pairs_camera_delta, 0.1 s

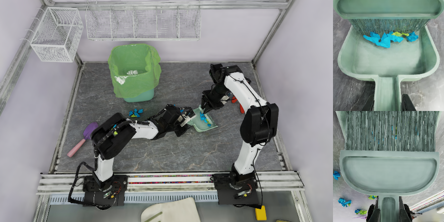R 186 -6 917, -35 60 72, 42 79 -45, 22. L 112 71 982, 70 0 72, 44 79 -43, 26. Camera 935, 1 -48 -88

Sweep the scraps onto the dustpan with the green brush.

R: position x=+0 y=-2 z=+0 rotation rx=+0.6 ry=+0.3 rz=-0.1 grip=-22 | L: position x=+1 y=-2 z=-2 rotation rx=+0.1 ry=+0.3 rz=-0.2 grip=-26
